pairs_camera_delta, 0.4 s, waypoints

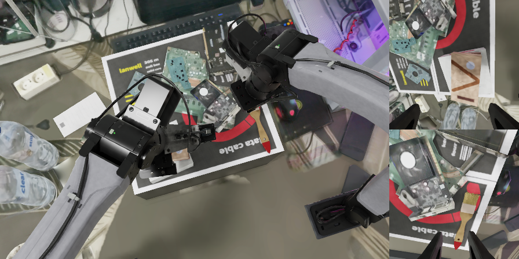R 127 -70 785, -6 20 98, 88 -45 15, 34. L -68 20 681, 11 0 99, 15 99 -2, 87. Camera 1038, 0 -26 -97

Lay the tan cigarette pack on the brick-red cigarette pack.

R: position x=+0 y=+0 z=+0 rotation rx=+0.0 ry=-0.1 rz=+0.0 grip=-1 | L: position x=-1 y=+3 z=+2 rotation rx=-0.6 ry=-0.2 rz=+0.0 grip=+1
